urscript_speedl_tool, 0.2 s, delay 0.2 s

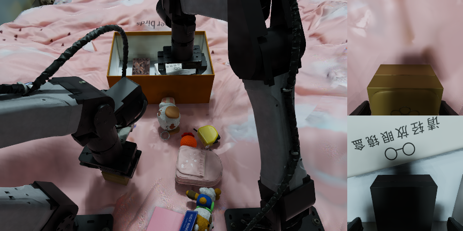R 34 492 541, 2 100 6, 100 -2 6, 89. L -119 514 253, 1 100 7, 97 0 -25, 72. Camera 677, 2 78 62, 100 -2 0

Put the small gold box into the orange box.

speedl(in_tool([0.001, 0.032, -0.128, 0.03, 0.12, 0.01]), a=5) # right
rq_move(10) # right
speedl(in_tool([-0.009, -0.005, 0.028, 0.02, -0.04, 0.00]), a=5) # left
rq_move(78) # left
